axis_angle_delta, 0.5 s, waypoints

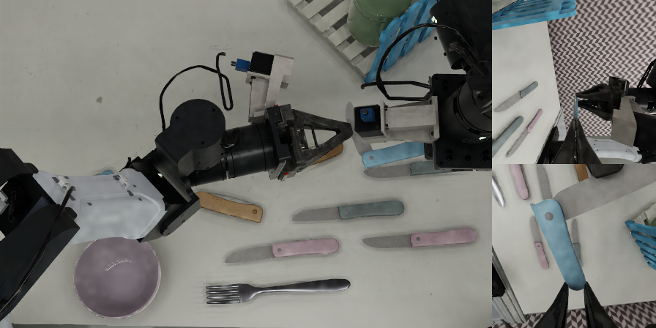R 262 -218 159, 11 4 -99, 99 1 11, 20. L 277 -108 158, 24 -97 -5, -10 -8 99, 1. Camera -2 -3 853, 32 1 -95, 1 -100 -1

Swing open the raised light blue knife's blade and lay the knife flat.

right position: -0.8 -0.7 -0.6; rotation: 0.10 0.03 -0.99 28.1; gripper: 0.0
left position: 1.5 0.3 -0.5; rotation: -0.11 0.01 0.99 23.4; gripper: 0.0
